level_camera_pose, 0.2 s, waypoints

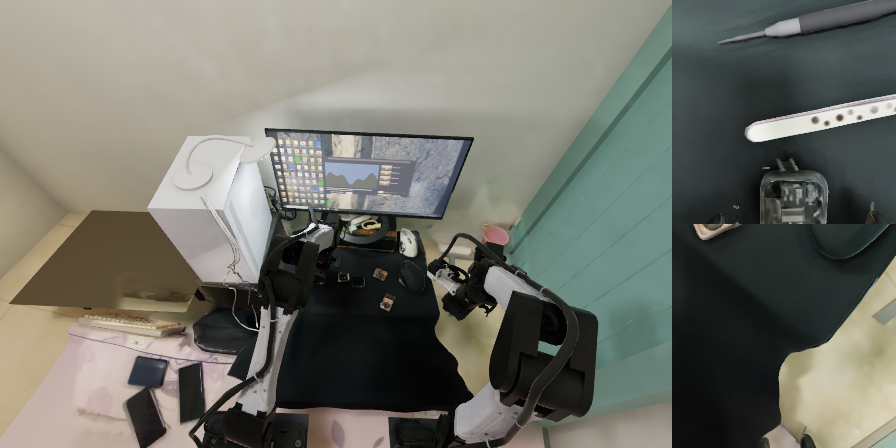R 295 776 344, -15 97 20, 79 0 61, 12. L -76 886 510, -23 97 7, 29 -1 96, 58. Camera 930, -1 78 63, 100 1 0
R574694336485597520579500561012 L481721378477597507529499596058

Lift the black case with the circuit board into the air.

R574694336484597520579500561011 L481724379477597508532499595058
